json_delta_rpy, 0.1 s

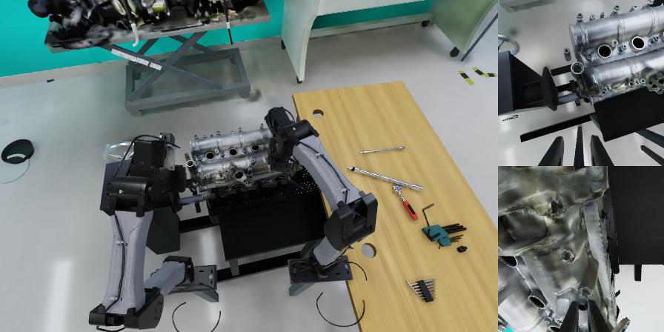R 316 -97 218, 27 13 -95, -96 9 -26, 10. L 231 200 328, 59 -8 -80, -13 -99 0, 26. Camera -148 4 981, 51 -2 -86, -7 -100 -2

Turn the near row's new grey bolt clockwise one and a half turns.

{"right": {"position": {"x": -0.2, "y": 0.7, "z": 0.2}, "grip": 0.07}}
